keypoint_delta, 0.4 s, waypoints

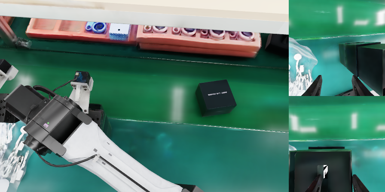R -144 532 207, 2 88 48, 99 3 -10, 52. L -322 539 233, 35 89 29, 93 -31 -18, 51. Camera 769, 0 89 46, 100 0 0

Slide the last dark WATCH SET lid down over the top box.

R531468512487499497496499506 L562453497515463551510474553
